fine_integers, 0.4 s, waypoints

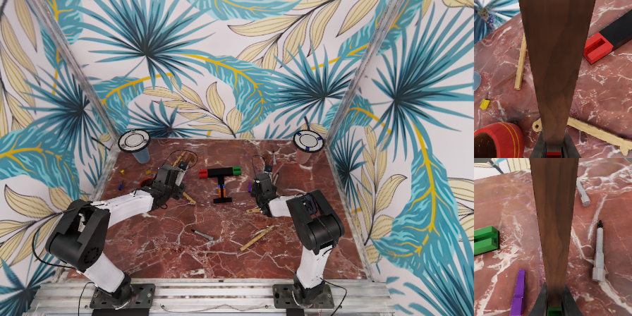R 431 -195 46, 79 -5 -61, -14 -99 -9, 14. L 410 182 89, 71 -2 -70, -36 -87 -33, 14. Camera -110 -60 911, 63 -2 -78, 0 -100 2
43071,-19452,4635,-27889,2551,-13720,1374,40982,18225,8878,-26595,7058,-11159,1371

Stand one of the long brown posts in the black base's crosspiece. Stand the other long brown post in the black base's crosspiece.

50535,-16592,6777,-25204,476,-18336,0,45530,16298,10240,-25831,3413,-14791,0
